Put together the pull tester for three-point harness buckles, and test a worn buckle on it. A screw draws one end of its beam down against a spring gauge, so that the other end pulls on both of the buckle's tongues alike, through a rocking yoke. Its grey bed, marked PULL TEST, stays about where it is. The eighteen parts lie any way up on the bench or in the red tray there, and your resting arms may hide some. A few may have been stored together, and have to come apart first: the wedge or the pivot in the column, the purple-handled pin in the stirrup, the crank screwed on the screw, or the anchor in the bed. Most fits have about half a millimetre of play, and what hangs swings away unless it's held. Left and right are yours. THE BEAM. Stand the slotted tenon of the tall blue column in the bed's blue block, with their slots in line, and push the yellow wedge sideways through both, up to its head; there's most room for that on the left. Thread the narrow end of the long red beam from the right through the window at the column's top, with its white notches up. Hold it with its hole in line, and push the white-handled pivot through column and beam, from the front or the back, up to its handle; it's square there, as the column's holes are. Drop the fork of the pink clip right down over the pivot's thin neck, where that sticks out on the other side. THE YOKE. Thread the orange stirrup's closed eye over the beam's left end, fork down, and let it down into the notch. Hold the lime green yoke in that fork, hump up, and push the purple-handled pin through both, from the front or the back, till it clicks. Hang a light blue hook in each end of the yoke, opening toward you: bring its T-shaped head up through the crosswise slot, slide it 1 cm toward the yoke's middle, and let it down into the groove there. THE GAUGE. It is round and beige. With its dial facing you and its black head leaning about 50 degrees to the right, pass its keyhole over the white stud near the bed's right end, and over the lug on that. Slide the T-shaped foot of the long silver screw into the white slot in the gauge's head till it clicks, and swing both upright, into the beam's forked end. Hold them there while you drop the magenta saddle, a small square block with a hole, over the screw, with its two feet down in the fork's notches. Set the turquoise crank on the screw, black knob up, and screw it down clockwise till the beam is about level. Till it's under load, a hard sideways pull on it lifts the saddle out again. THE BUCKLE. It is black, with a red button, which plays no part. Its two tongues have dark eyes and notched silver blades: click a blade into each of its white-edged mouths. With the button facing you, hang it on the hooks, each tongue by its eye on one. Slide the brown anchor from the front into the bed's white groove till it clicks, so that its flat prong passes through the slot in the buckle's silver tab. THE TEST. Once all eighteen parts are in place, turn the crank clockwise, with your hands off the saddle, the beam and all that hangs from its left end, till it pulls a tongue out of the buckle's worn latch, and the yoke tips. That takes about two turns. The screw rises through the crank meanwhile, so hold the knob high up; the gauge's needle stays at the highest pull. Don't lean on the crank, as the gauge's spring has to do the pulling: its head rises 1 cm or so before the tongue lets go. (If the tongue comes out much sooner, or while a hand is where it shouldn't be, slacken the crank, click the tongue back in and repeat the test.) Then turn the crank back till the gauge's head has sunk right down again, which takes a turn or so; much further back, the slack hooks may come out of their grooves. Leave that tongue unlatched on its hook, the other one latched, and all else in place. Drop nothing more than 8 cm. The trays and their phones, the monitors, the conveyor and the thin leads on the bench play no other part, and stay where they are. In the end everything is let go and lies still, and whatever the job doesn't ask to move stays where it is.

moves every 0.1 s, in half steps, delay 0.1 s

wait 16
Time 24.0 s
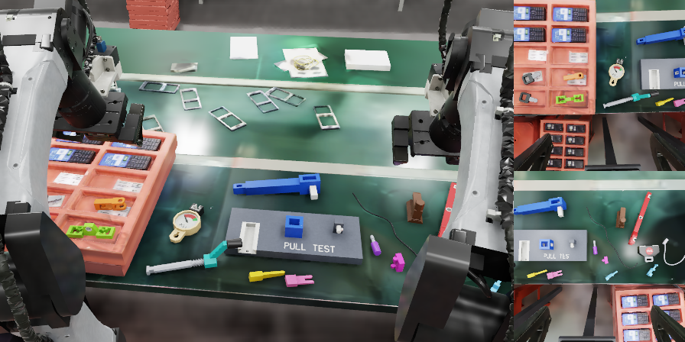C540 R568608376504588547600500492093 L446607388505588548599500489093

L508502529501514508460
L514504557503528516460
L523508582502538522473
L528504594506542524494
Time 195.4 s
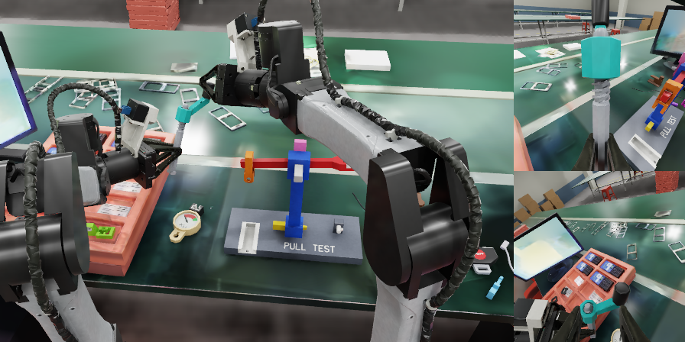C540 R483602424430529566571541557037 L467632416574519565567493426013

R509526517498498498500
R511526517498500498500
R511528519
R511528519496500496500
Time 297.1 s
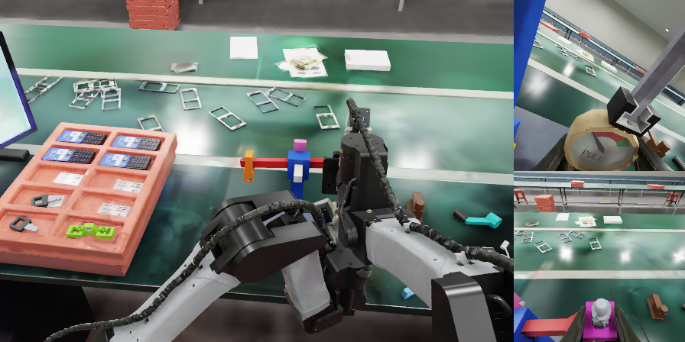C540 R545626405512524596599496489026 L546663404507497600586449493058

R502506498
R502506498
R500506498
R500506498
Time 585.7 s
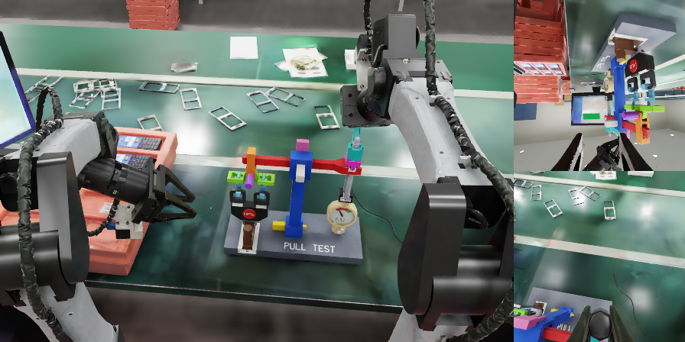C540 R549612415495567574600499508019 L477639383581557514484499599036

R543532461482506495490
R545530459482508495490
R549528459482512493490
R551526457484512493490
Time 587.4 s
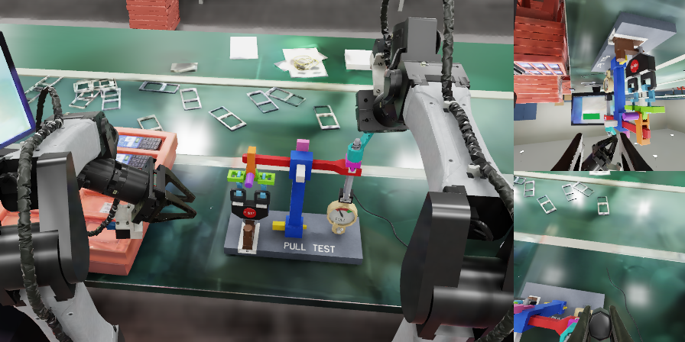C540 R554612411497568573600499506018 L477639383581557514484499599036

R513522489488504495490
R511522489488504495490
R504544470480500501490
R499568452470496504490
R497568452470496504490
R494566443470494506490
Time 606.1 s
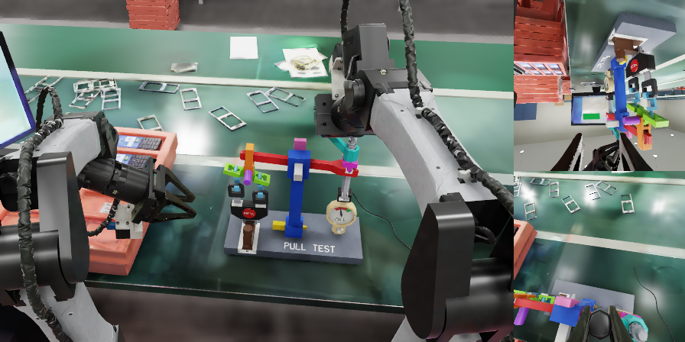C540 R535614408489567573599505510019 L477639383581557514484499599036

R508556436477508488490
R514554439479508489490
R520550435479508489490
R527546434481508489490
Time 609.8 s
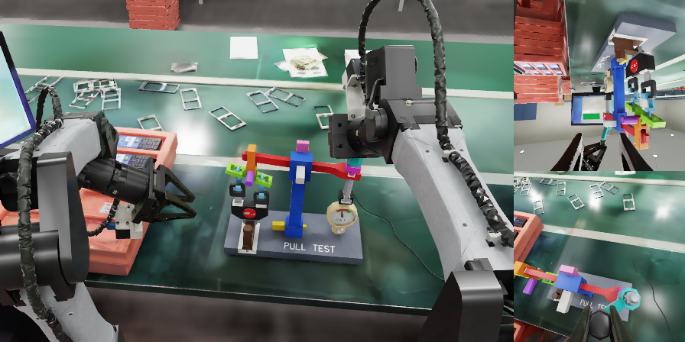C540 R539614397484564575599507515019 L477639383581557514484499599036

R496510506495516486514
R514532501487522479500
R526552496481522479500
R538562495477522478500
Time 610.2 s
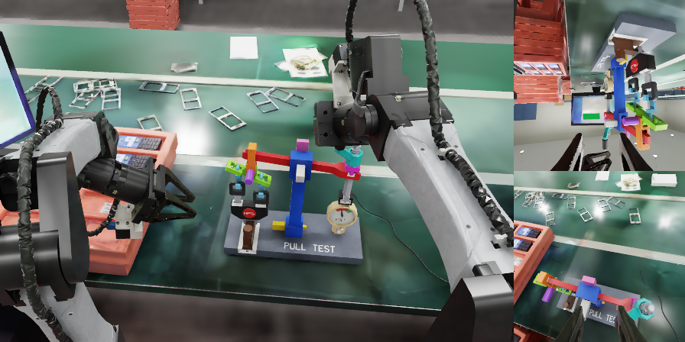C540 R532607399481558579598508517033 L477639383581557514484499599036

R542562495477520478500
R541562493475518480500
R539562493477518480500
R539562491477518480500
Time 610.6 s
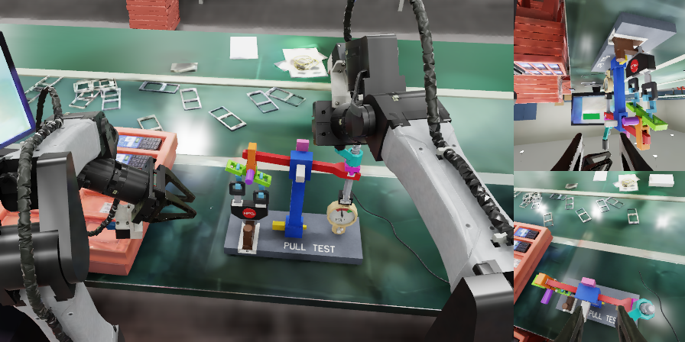C540 R533608400484559579599507515033 L477639383581557514484499599036

R537558488477516480500
R533552486479514483500
R527548484481512485500
R523546484481510489500
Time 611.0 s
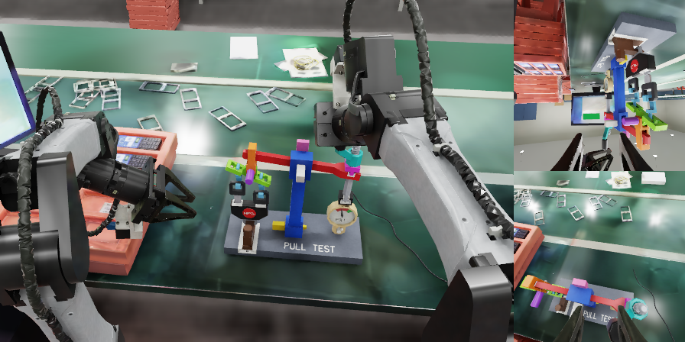C540 R535609400490560579599503510033 L477639383581557514484499599036

R515542483483504491500
R507536484484502495500
R500508494
R498480504508498503500
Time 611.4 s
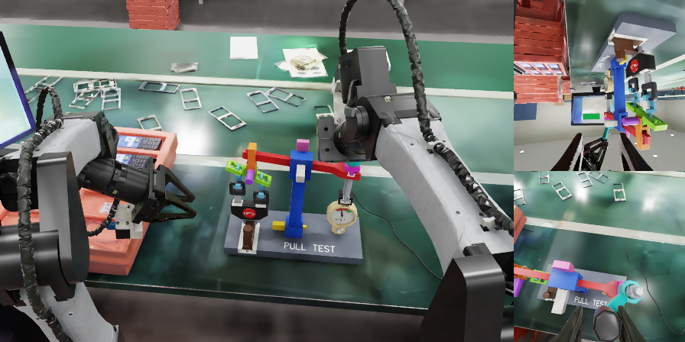C540 R538618397495570571600499507033 L477639383581557514484499599036

R495474508512498503500
R495474508512498503500
R495474508512498503500
R495478508510498503500
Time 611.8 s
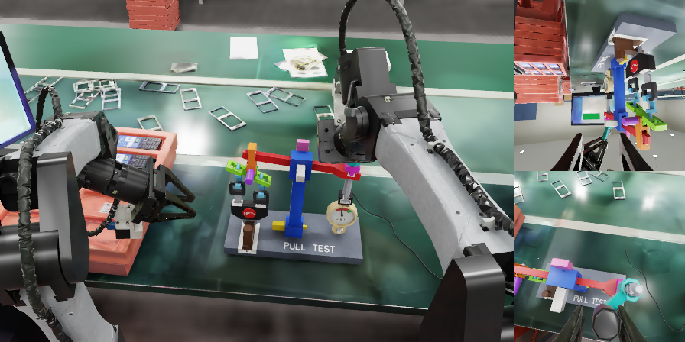C540 R538616397495569573600499507033 L477639383581557514484499599036

R496484506506498502500
R496490506
R498494504
R498494502
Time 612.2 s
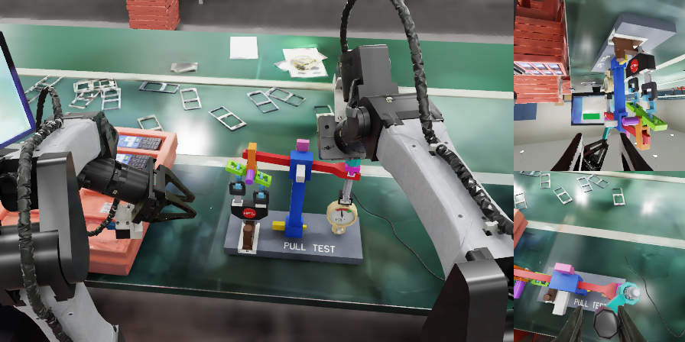C540 R538615398495567574600499507033 L477639383581557514484499599036

R498494502
R498496502
hold
hold
R500504500
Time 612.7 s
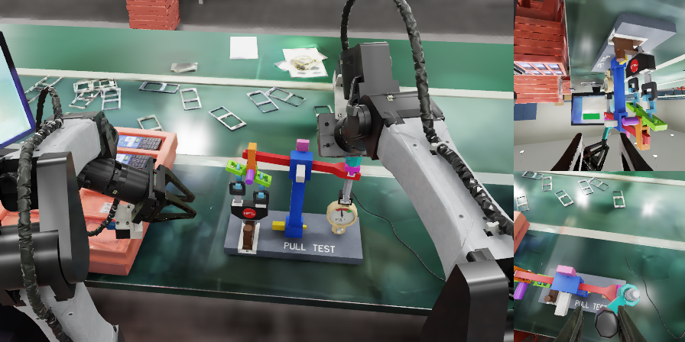C540 R537614398494567574600500508033 L477639383581557514484499599036

hold
R506504500
R510506501
R508504501500502500467
R508506501500502500467
R504504500500500500483
R504504500500500500483
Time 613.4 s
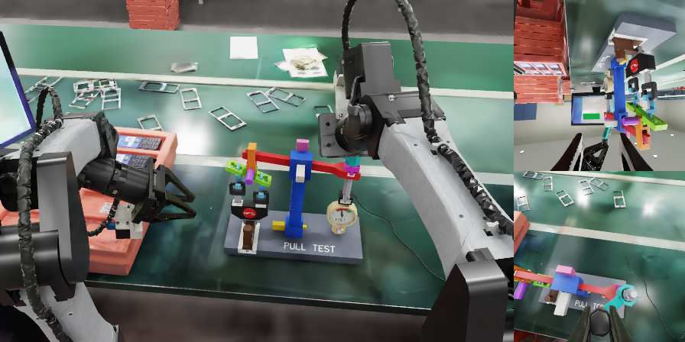C540 R538614398494567574600500508018 L477639383581557514484499599036

R504504500500500500483
R502506500
R502506500
R502506500
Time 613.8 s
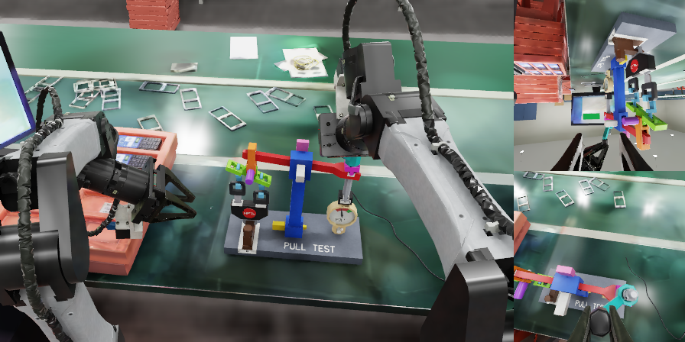C540 R538614398494567574600500508018 L477639383581557514484499599036

R502506498
R502504498
R502504498
R502504496
R502504496
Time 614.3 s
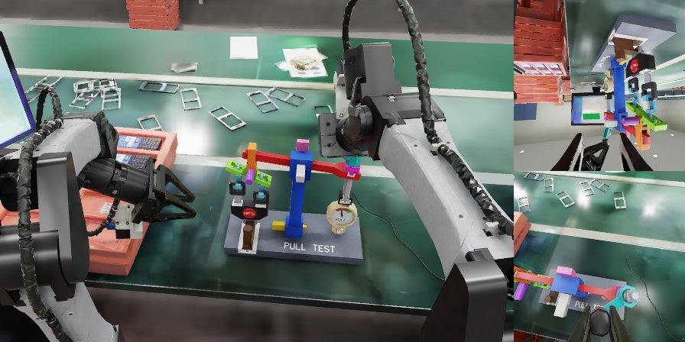C540 R538614398493566575600500509018 L477639383581557514484499599036

R502504496
R502504496
R502504496
R502504498
R502504496
R502504498
R500504498
R500504498
R500504498
R500504498
R500504498
R500504498
R500504498
R500504498
R500504498
R500504498
R500504498
R498502498496500498490
R498500498
R502500494
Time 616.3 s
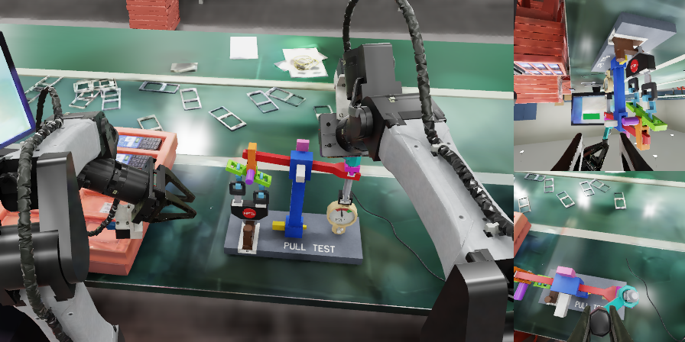C540 R538614398493566575600500508018 L477639383581557514484499599036

R509500493
R511500489
R515500487
R519500485498500496490
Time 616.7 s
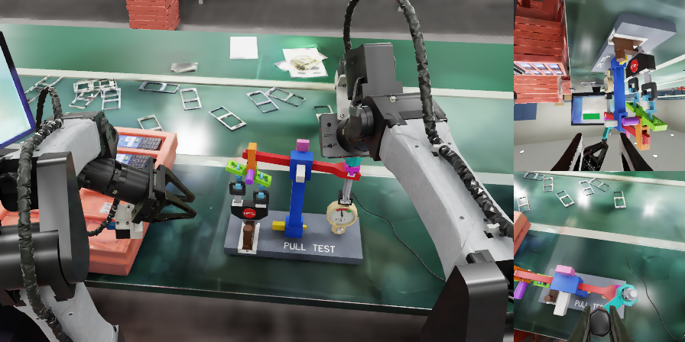C540 R539614397494567574600500508018 L477639383581557514484499599036

R515498487
R515498489
R519498489
R519498491
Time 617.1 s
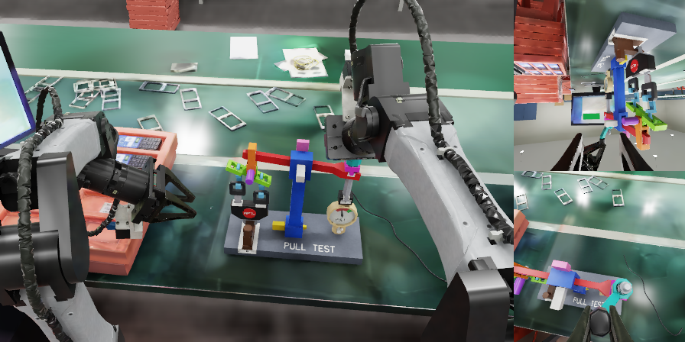C540 R540614396494567574600500508018 L477639383581557514484499599036

R520496493502498496490
R518496497
R516496499
R518496501
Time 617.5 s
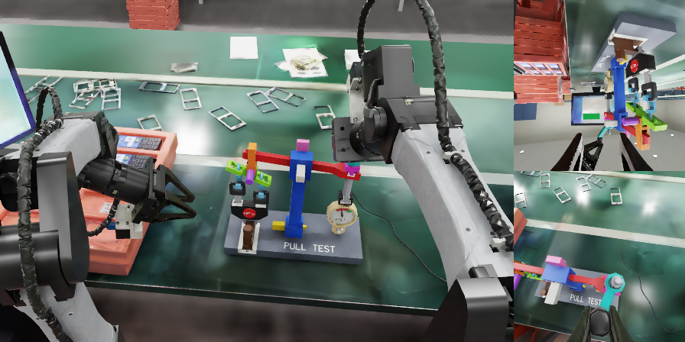C540 R543614394493567574600501509018 L477639383581557514484499599036

R520494503504498496490
R522494503506500496490
R524494506506500496490
R524492508506500494490
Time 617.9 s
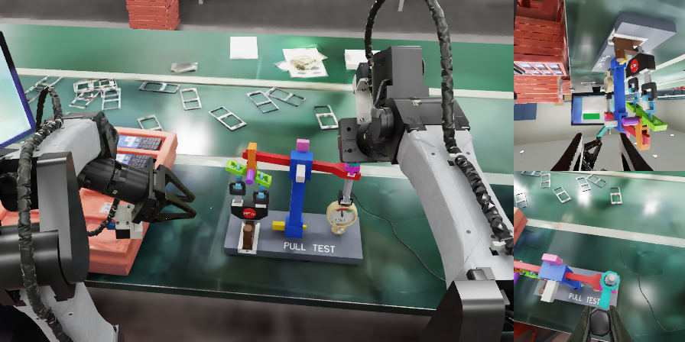C540 R545614394493567574600501509018 L477639383581557514484499599036

R521492511506498496490
R517492513506498496490
R515490515506498496490
R513490517506496496490
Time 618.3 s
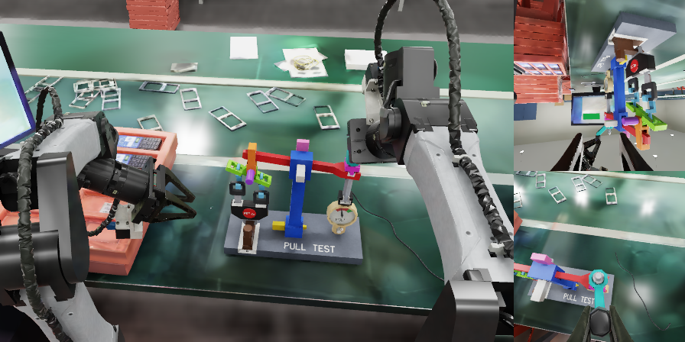C540 R548614394494567574600500508018 L477639383581557514484499599036

R517490519506498496490
R518488523506498496490
R518488525506498496490
R518488527506498496490
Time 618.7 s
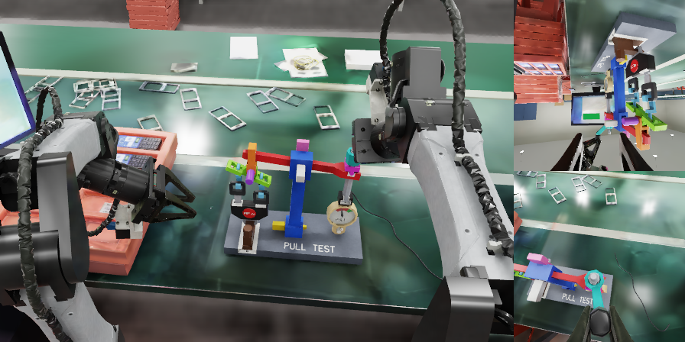C540 R551614395494567574600500508018 L477639383581557514484499599036

R516488529508498497490
R512488527506498498490
R510488527506498498490
R510490529506498498490
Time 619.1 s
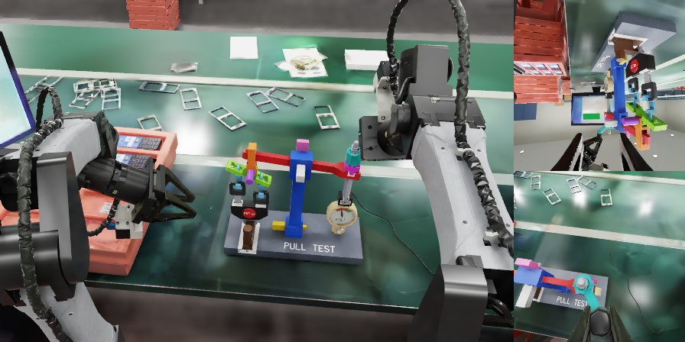C540 R554614397496567574600500506018 L477639383581557514484499599036

R508490529506496498490
R508492529504496498490
R508492529504496498490
R504492522504496498490
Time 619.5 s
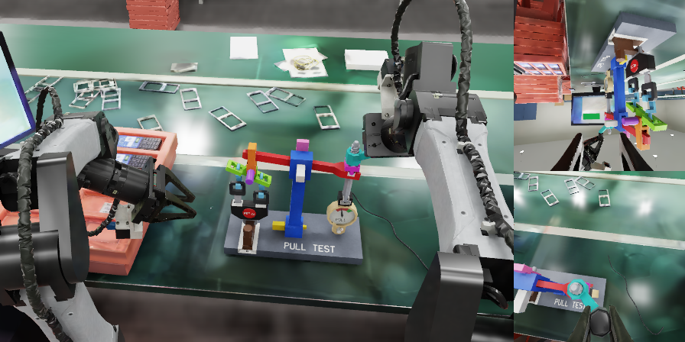C540 R555614398496567574600500505018 L477639383581557514484499599036

R501494518504496498490
R497494514504496498490
R497494514
R497494514
R497494514
R497494512
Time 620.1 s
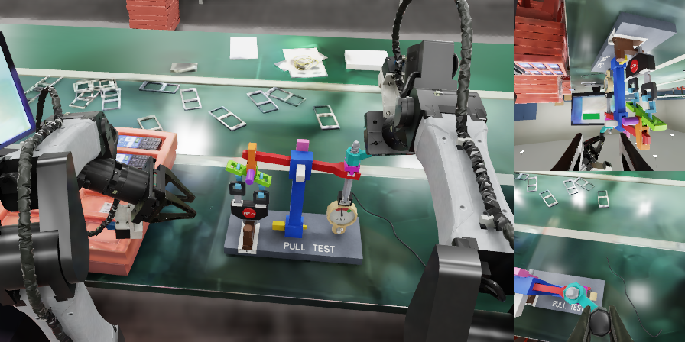C540 R556614400496567574600499506018 L477639383581557514484499599036

R497494510
R497494508
R498494506
R498494504
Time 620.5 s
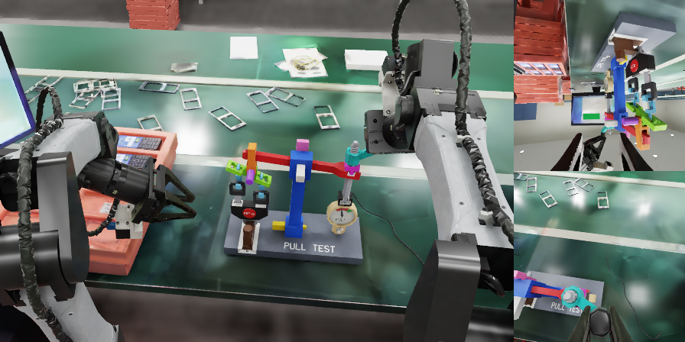C540 R556614400496567575600499506018 L477639383581557514484499599036

R498494502
R498494502
R498494502
R498494502
R498496502
R498496502
R498496502
R498496502
R500496502
R498496502
R498496500
R498496502
R498496502
R500496500
R500492506
R501490510504500500490
R501486514
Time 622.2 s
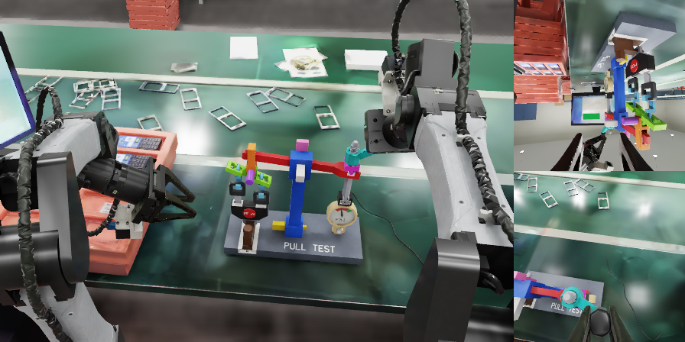C540 R556614401496566575600499507018 L477639383581557514484499599036

R503484516506498500490
R503484520
R505484520
R504484522
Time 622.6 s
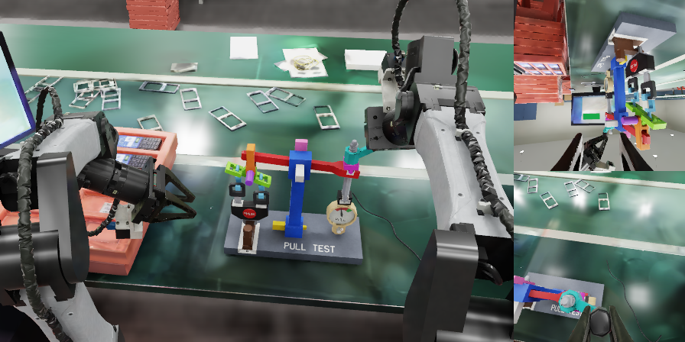C540 R556614403495566575600499507018 L477639383581557514484499599036

R502484524
R499486522
R497486520504500502490
R497486514
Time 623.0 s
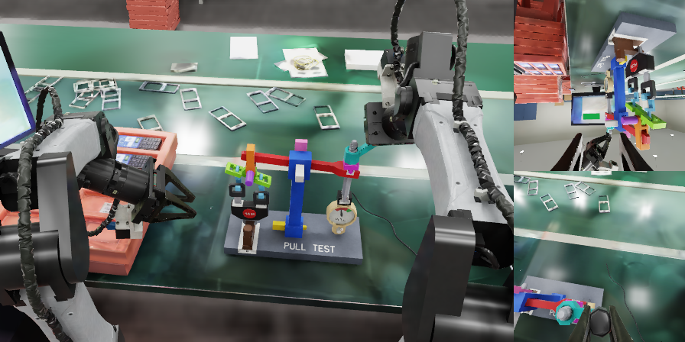C540 R556614406494566575600500508018 L477639383581557514484499599036

R497486516
R495488516
R493488518
R491488519
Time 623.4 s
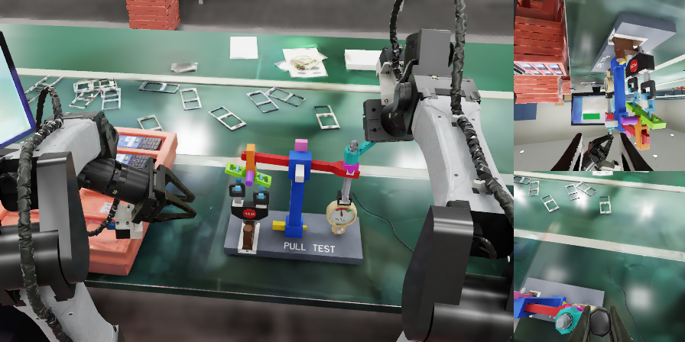C540 R556614409493566575600500509018 L477639383581557514484499599036

R491488519
R491490517502504500490
R491490515500506500490
R491490513500506500490
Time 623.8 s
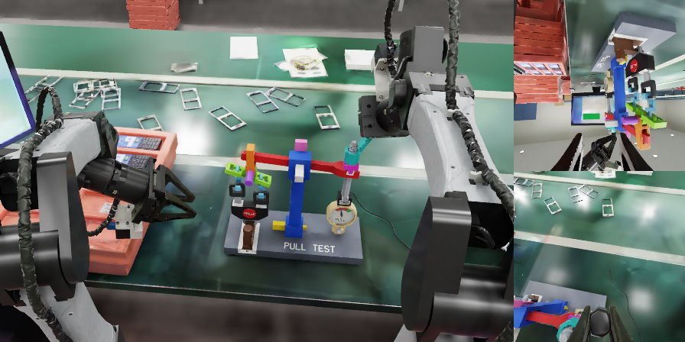C540 R554614411492566575599501510018 L477639383581557514484499599036

R491492513500508500490
R491492509500508500490
R489492509500508500490
R493494510500508500490
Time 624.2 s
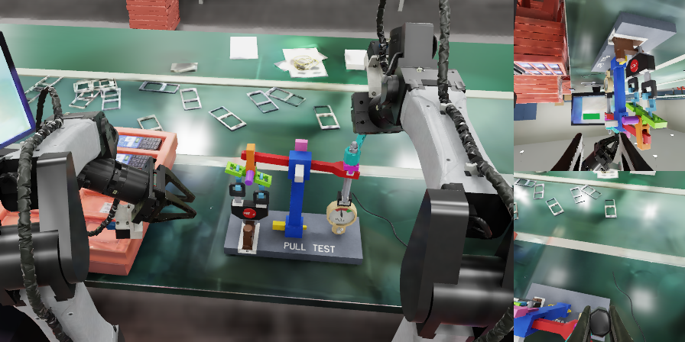C540 R551614414491566575599501510018 L477639383581557514484499599036

R493494508500508498490
R494494506500508498490
R492494505500508498490
R492496503498508498490
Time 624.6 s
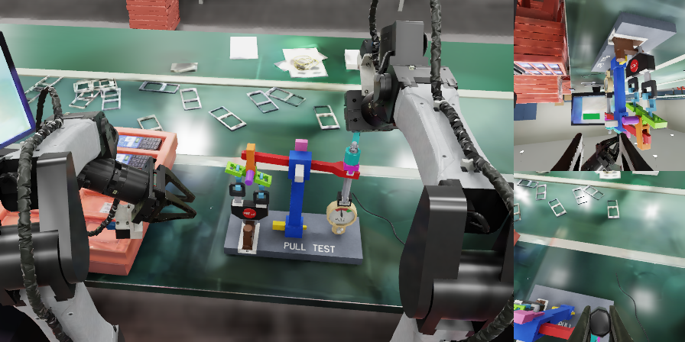C540 R549614415491566574599501510018 L477639383581557514484499599036

R490496503498508498490
R490498503498508498490
R494498500498510498490
R496500498498510496490
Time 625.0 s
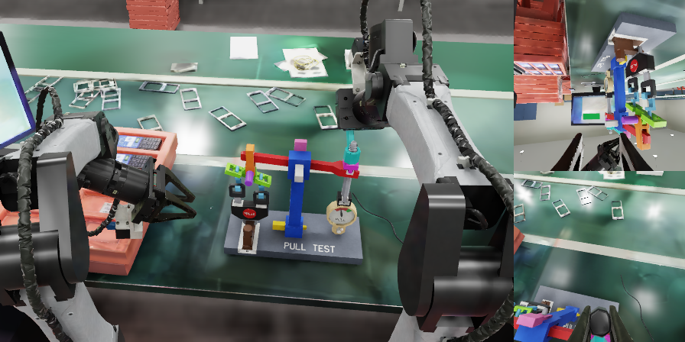C540 R545614415490566574599502511018 L477639383581557514484499599036

R494500498498508496490
R496500498498508496490
R496500496498506498490
R494500496
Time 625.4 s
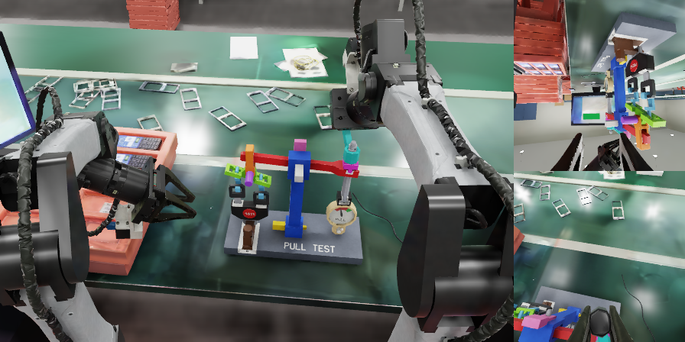C540 R543614415491566574599501511018 L477639383581557514484499599036

R496500496
R498500496
R500500496
R500500496
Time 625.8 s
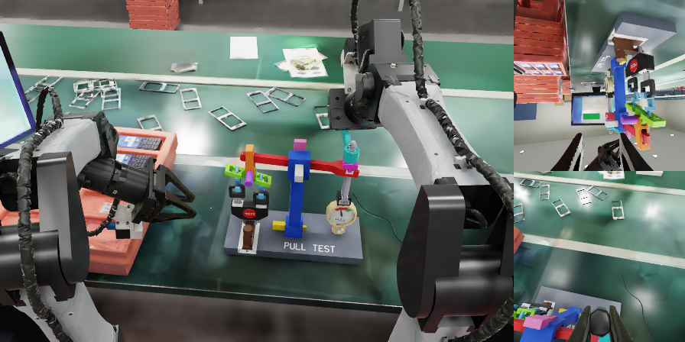C540 R543614415492566574599501510018 L477639383581557514484499599036

R500500496
R500500496
R500500496
hold
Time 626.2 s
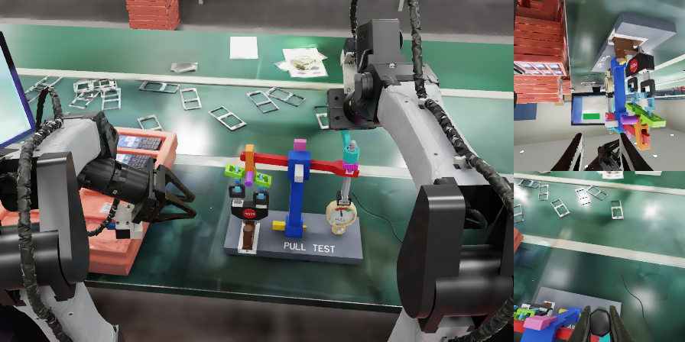C540 R542614415492566574600501509018 L477639383581557514484499599036

R502500496
R506500496
R506500496
R504500498
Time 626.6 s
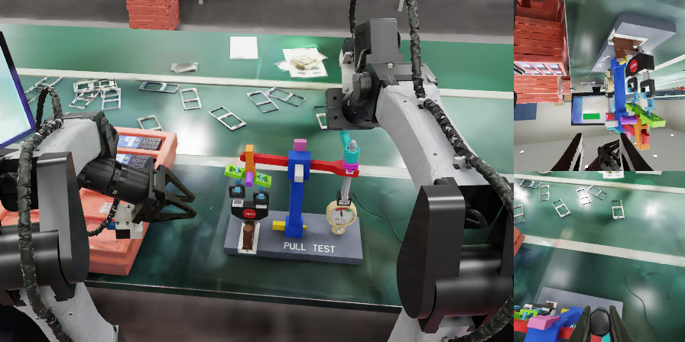C540 R542614415492567574600502509018 L477639383581557514484499599036

R504500498
R504500498
R504500498
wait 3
R506500500500500498519
R508500501500502496519
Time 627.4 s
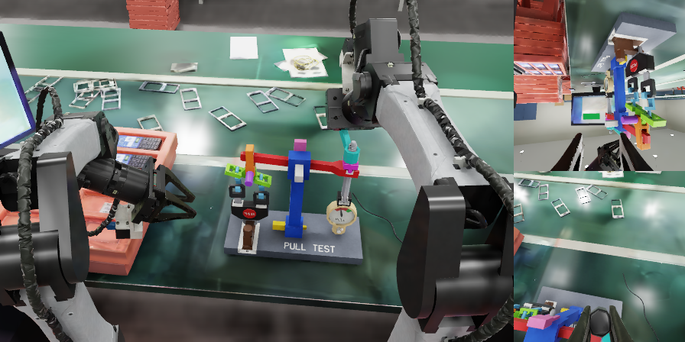C540 R542614415493567574600502509020 L477639383581557514484499599036

R508500501500502498516
R506498500
R504498502
R502498502
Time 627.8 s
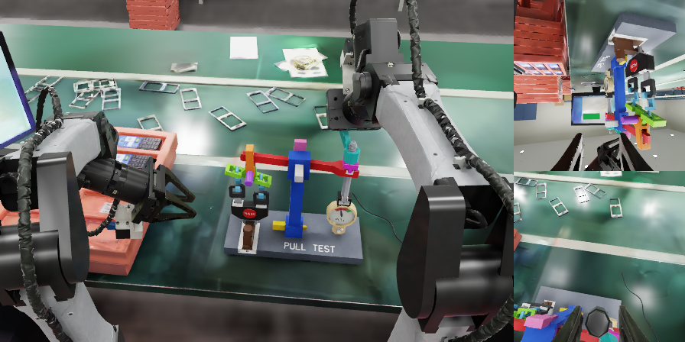C540 R543614415494567574600501508036 L477639383581557514484499599036

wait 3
R503490492
R503480480
R505464462
R508448446
R508444438498500500500
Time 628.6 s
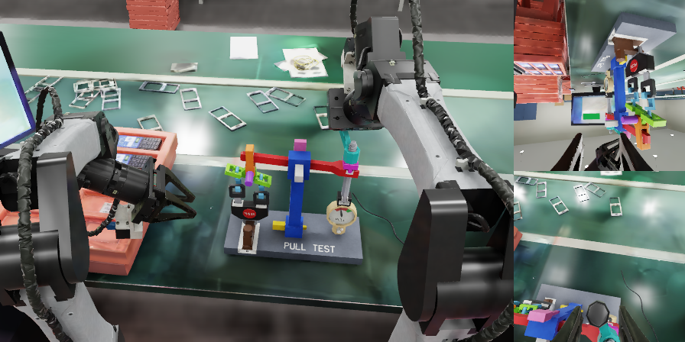C540 R543609410494567574600501508036 L477639383581557514484499599036

R506454436494500500500
R503460452494500500500
R504466464498498500500
R503480478
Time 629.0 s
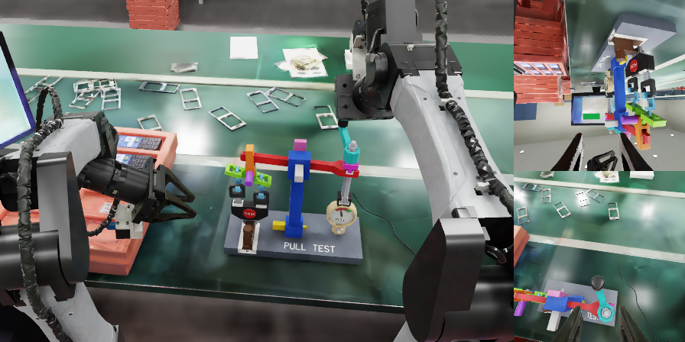C540 R544601405494566575600500508036 L477639383581557514484499599036

R503492484
R501500488
R501500492
R501498492
